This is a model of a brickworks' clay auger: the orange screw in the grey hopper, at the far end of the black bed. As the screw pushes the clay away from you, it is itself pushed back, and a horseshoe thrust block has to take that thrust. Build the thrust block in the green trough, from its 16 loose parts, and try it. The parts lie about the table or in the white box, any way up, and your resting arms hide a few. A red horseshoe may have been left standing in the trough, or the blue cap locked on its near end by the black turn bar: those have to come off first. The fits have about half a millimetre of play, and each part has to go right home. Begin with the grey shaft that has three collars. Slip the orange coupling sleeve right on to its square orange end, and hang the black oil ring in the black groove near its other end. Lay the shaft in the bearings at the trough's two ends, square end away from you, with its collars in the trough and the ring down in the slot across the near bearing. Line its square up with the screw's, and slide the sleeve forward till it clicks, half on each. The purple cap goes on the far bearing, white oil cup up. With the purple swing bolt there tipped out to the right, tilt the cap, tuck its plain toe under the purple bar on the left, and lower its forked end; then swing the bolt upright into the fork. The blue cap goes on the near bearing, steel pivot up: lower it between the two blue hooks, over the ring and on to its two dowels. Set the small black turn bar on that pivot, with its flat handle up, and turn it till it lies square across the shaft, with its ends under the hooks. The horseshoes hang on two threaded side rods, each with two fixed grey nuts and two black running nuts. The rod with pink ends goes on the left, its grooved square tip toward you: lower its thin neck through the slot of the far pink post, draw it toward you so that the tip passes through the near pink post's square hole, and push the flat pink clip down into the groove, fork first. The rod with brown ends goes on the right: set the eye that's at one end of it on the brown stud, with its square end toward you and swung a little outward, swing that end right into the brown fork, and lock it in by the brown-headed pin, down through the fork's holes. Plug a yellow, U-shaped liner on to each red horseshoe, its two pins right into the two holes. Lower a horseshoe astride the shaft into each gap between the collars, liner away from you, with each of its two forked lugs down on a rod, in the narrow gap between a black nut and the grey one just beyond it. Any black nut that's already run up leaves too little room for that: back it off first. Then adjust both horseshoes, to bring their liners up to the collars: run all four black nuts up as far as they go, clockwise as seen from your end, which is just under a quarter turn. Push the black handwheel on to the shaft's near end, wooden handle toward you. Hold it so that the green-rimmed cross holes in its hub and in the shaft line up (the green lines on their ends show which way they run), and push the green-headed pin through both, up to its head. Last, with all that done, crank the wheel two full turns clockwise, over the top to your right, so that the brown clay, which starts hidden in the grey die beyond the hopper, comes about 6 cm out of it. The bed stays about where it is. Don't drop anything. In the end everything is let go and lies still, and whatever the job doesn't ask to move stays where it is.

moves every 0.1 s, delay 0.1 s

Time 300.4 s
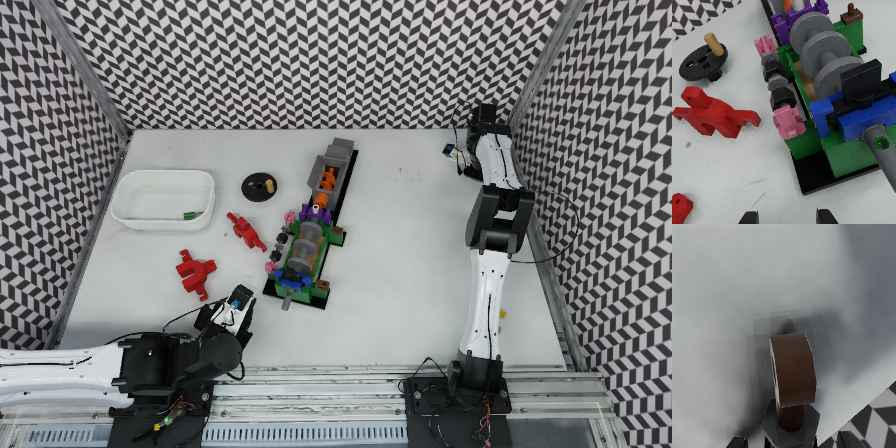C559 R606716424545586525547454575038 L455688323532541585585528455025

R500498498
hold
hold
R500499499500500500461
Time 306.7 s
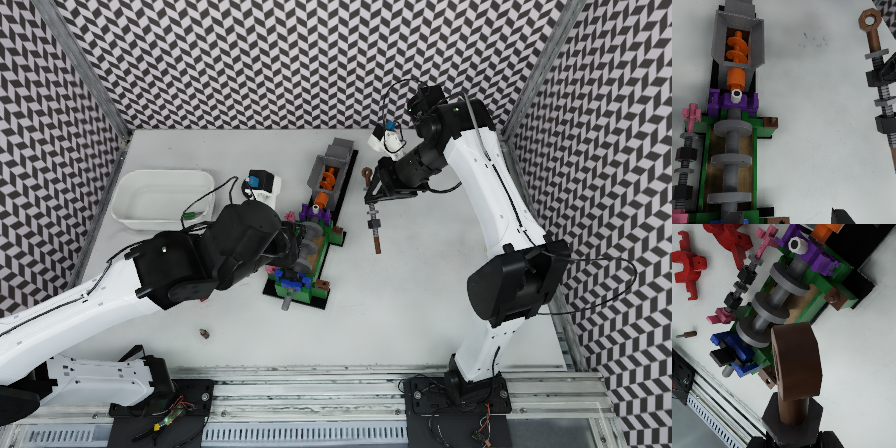C559 R513659361441580501575555535022 L480649341542559569591469471039

R454484489498507521490
R456483494499507521490
R458484495500506520490
R467484497501505517490
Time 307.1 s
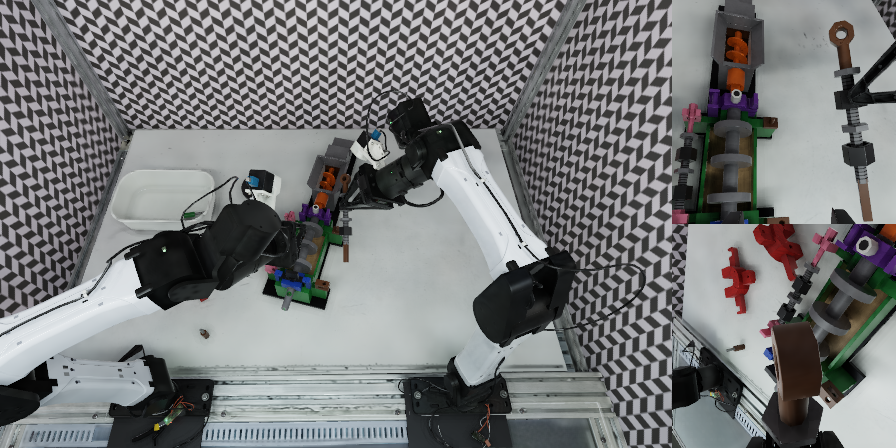C559 R499658357428570502568569526022 L480649341542559569591469471039

R472485500502504515490
R477486501502503513490
R479488501502502512490
R481489499502502511490
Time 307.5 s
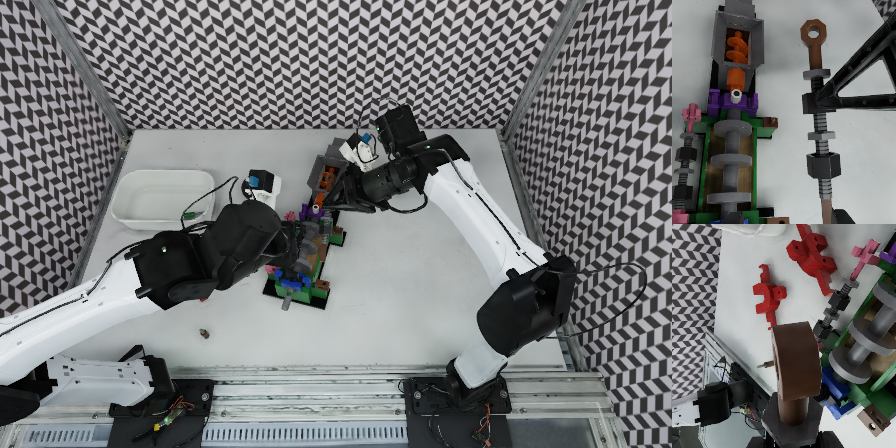C559 R493658358423563505563575521022 L480649341542559569591469471039

R484489498503501510490
R485488497503500510490
R486487497504500509490
R486488497504500509490
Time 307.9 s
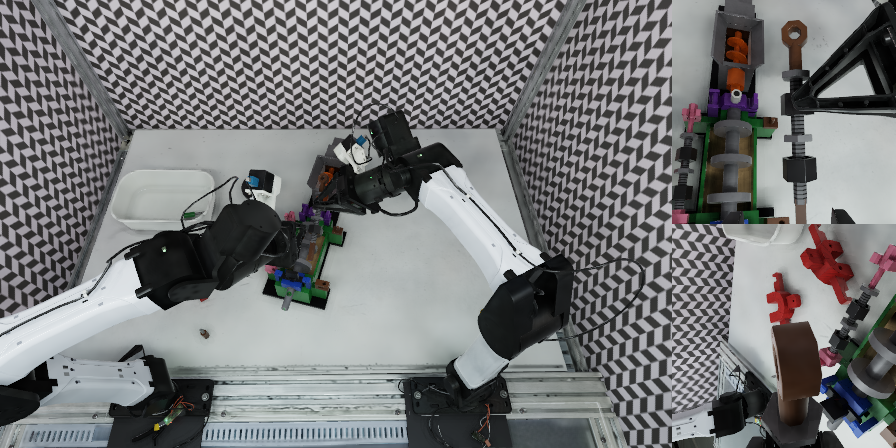C559 R490658358420560506560578519022 L480649341542559569591469471039

R488488496504499508490
R491488496504499507490
R494488496504498506490
R496489495504498505490
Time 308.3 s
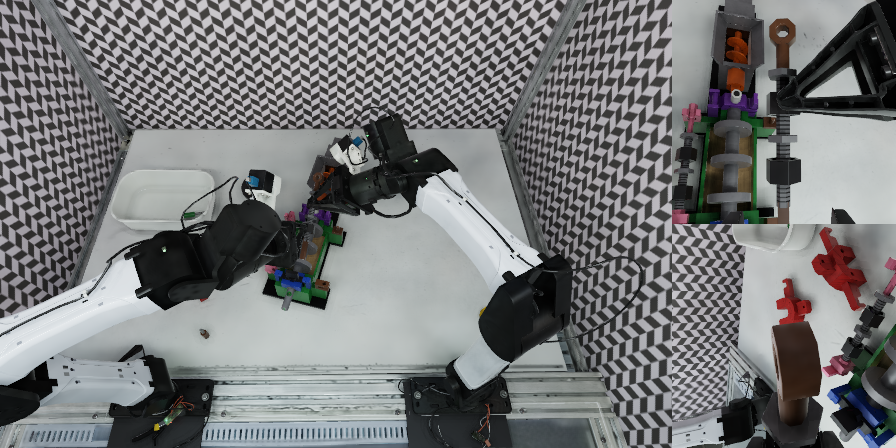C559 R487658358418557508557580518022 L480649341542559569591469471039

R497489494504497504490
R497490494504497504490
R497490494504497504490
R498491494503498503490
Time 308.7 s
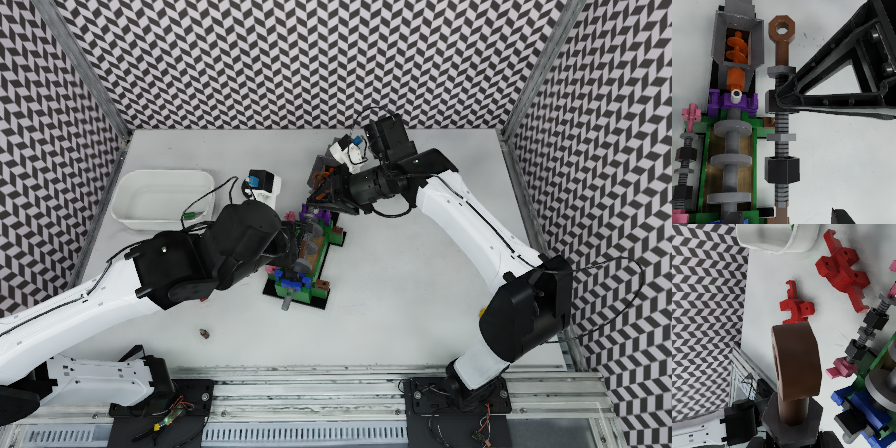C559 R487656358417555508556581520022 L480649341542559569591469471039

R498494496503498502490
R499497499
hold
R500503501
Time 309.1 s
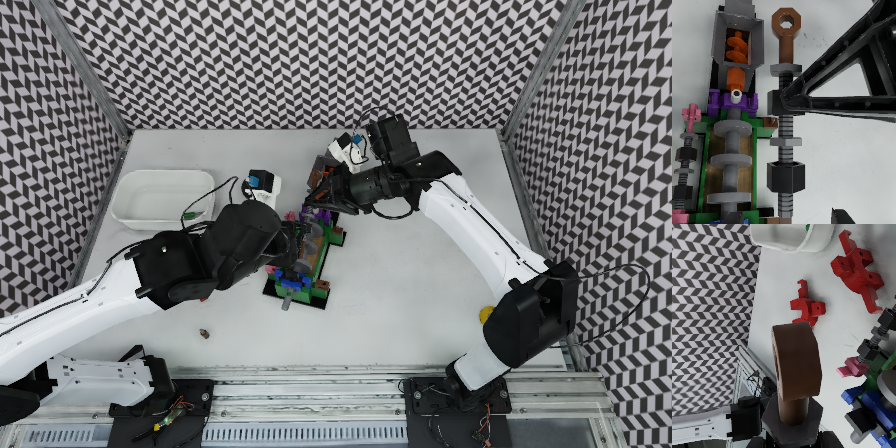C559 R486654357416553508554581522022 L480649341542559569591469471039

R500503501
R500502501
R500502501
R500502501
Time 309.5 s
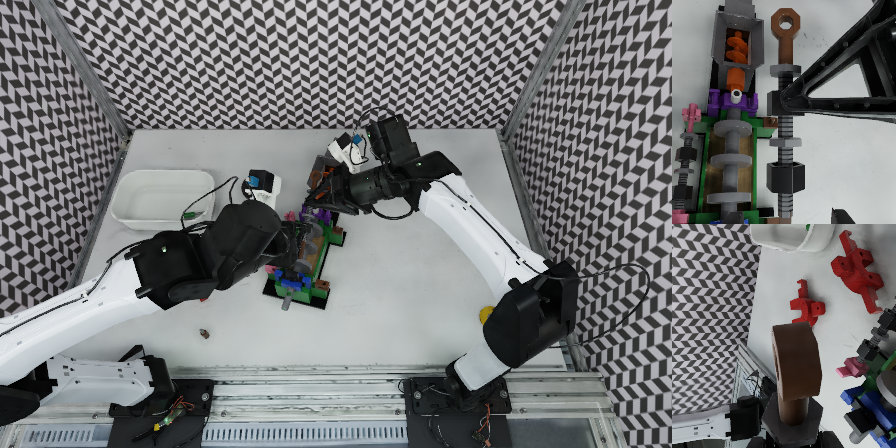C559 R486655357416554508554581523022 L480649342542559569591469472039

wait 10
L504507508501500501500
L507514515501501502500
L508515515
L510517515501502502500
L511517513501503502500
L511516514501503501500
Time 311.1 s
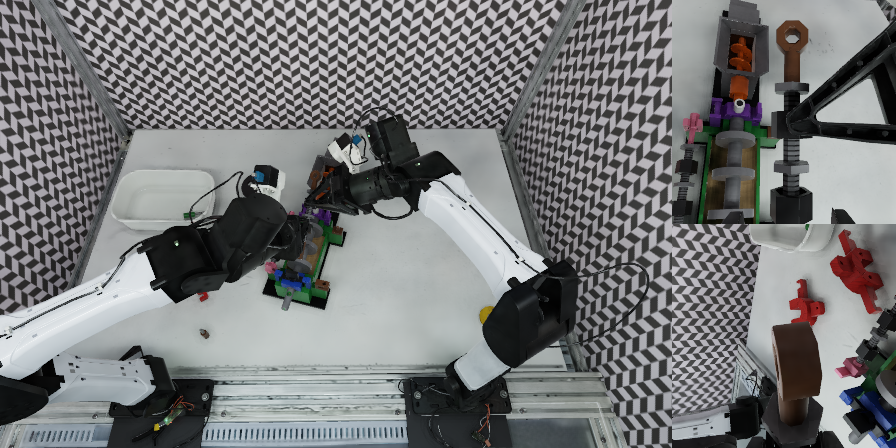C559 R486655357416554508554581523022 L481651346540558571591470472039

L509515510500503501500
L508513508500503501500
L508512506500503501500
L508513507500503501500
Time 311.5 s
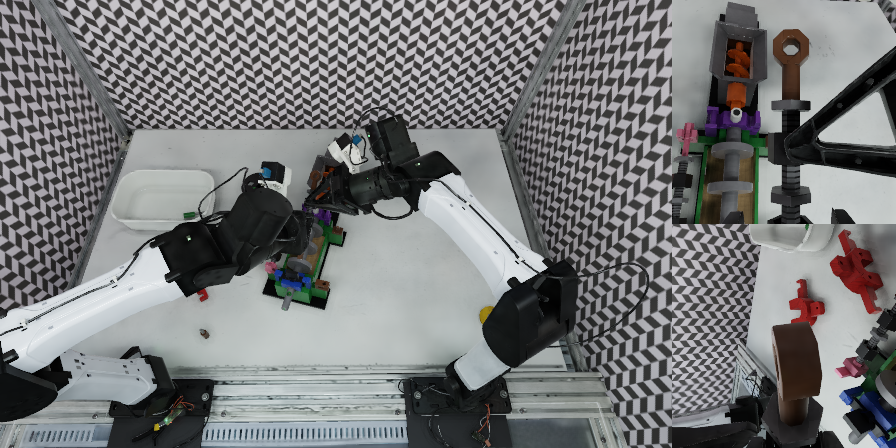C559 R486655357416554508554581523022 L483653350541558571591470472039

L507514507500503501500
L507513507
L507511507499502500500
L507510506
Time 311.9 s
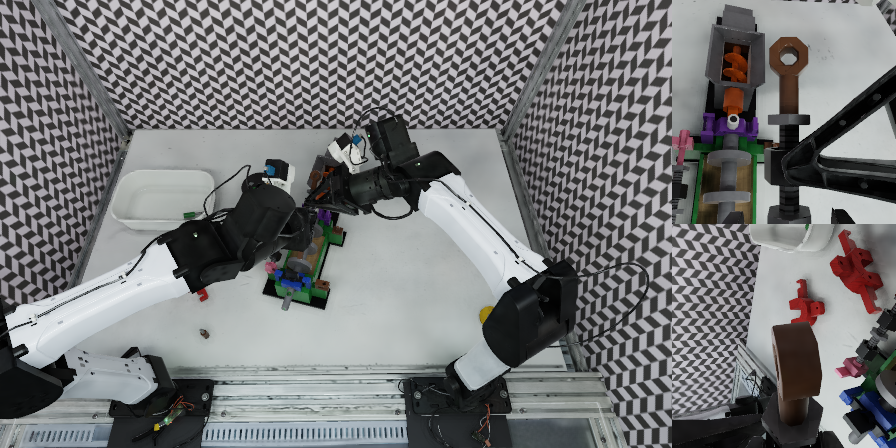C559 R486655357416554508554581523022 L485655352541558571591470472039

L506508504
L505505502
L504504501
L504503501
